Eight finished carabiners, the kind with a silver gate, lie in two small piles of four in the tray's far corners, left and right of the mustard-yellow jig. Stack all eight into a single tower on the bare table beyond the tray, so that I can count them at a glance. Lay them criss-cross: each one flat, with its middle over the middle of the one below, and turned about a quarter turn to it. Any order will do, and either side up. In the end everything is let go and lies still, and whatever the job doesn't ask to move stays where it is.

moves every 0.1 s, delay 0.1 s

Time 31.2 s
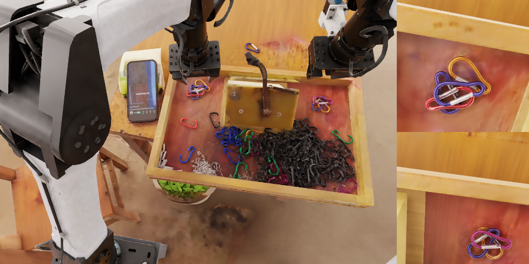C567 R555622331497599515600504496048 L489628336499600506600501503052

R517510474495506497500
R511513484497503497500
R505509492499503498500
R501507494500503499500
R501504494500503499500
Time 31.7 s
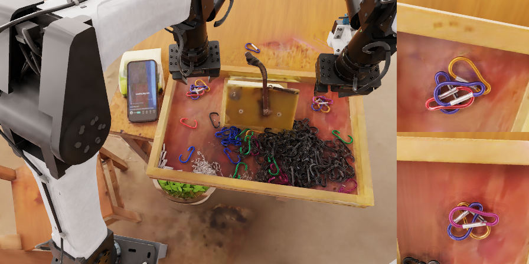C567 R558627324500600508599501489048 L489628336499600506600501503052

R502503493499503499500
R502502493
R502501493
R502501493
R502501492
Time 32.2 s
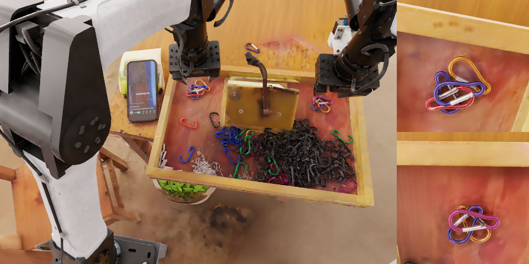C567 R559628324500600509599501487048 L489628336499600506600501503052

R502501492
R502501492
R502501492
R502501492
R502500494
R502498496
R501497498
R501496498
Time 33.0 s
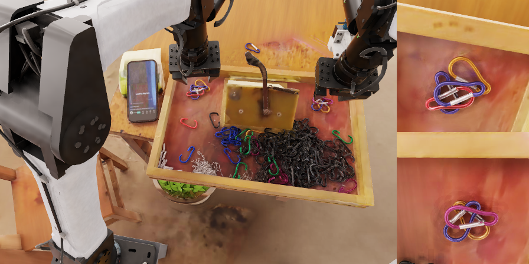C567 R559629323501600507599500487048 L489628336499600506600501503052

R501496498
R501496499
R501496499
R501496499
R501496499
R501496499
R501496499
R501496499
R500496500
R500496500
R500498500
hold
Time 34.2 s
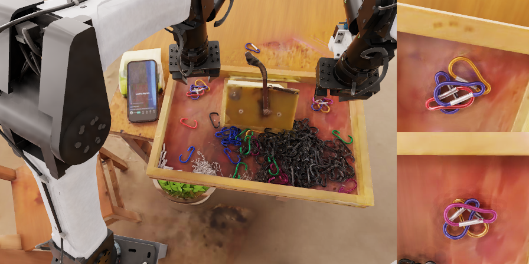C567 R559629323501600507599500486048 L489628336499600506600501503052

hold
R502496505509502499506 L498505509501499501509
R504494509519505497506 L497510518501499501509
R505496514525507496507 L495520516500499502506
R506497523529508495500 L492532511497499503500
R505502530530508495506 L492539502495499503500
R504506531529508495500 L496538498495500502500
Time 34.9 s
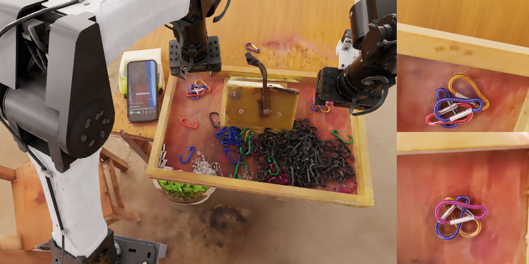C567 R560630321506597524598499480058 L489629340500600508600500504061

R504514527521506496500 L497530497496500501500
R503518525514504498500 L498522499497500501500
R503511523509502499500 L498518500
R501509517505501499500 L498517499497500501500
R501508511 L498518498496500501500
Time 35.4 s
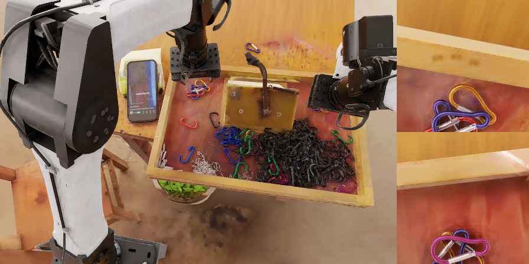C567 R561634326511591541597500475061 L488633340499600507600501504061

R501507508 L497518498496500501500
R500508506 L497518498496500501500
R500508506 L497517498496500501500
R500508506 L497517497496500501500
R500508505 L497517497496500501500
R500508505 L497517497496500501500
R500508505 L497517497496500501500
R500508505 L497517498496500501500
